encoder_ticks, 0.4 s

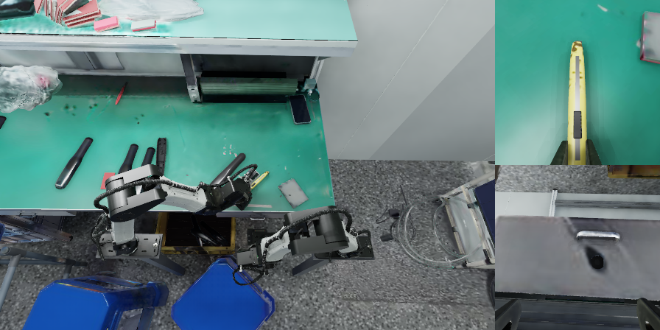R joints 98 120 46 -26 43 -79, 80 -108 -64, 70 -3 -72, 0 100 -4, 93. L joints -69 111 50 16 -18 -17, 208 -40 15, 52 -52 -67, -71 -71 0, 14. Camera -168 -17 951, 45 -2 -89, 0 -100 2
3163,3411,2573,1748,2542,1151,93,1261,3309,2615,2235,1846,1855,14

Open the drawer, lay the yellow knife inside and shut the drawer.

3138,3554,2626,1892,2553,1123,94,1261,3309,2615,2235,1846,1855,0
